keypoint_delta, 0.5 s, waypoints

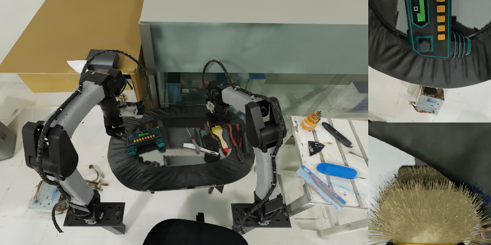R 163 848 547, 0 100 -1, 94 0 33, 48. L -248 711 457, -1 100 0, 28 0 -96, 93. Camera 872, 1 83 56, 100 -1 0

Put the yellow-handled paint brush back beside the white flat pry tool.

R502486498484499497514500503 L500499500501501496499501505
